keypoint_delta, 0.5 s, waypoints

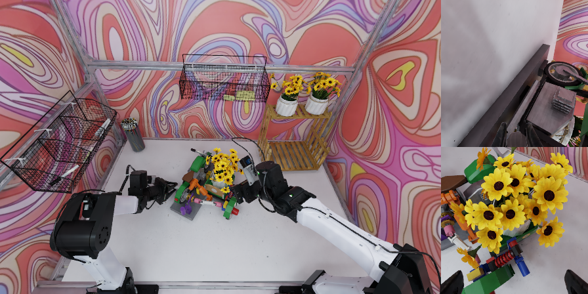R 98 619 414, -44 62 65, 82 0 57, 93. L -190 763 488, 62 49 61, 24 -86 45, 17. Camera 818, 2 72 70, 100 -2 0

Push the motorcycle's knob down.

R500500500496500498504500503 L496513489497510496500500499
